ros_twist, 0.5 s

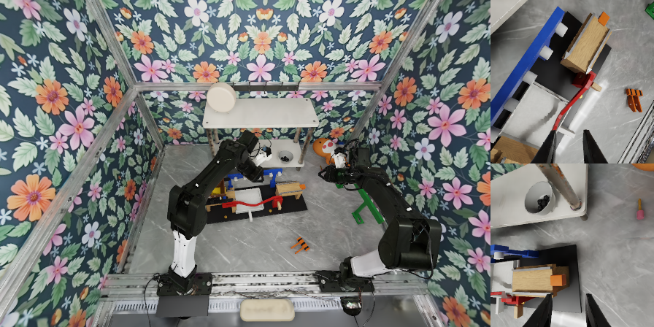R 388 -277 185, 56 35 -75, 5 -92 -40, 32. L 358 13 207, 7 -49 -87, -75 -59 28, 27. Camera -125 84 908, 63 -1 -78, -2 -100 0

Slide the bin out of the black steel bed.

right_twist: {linear: {x: -0.022, y: -0.133, z: 0.022}, angular: {x: -0.36, y: 0.21, z: 0.20}}
right_gripper: {position: 0.032}
left_twist: {linear: {x: -0.058, y: 0.006, z: 0.000}, angular: {x: 0.24, y: 0.13, z: 0.52}}
left_gripper: {position: 0.033}
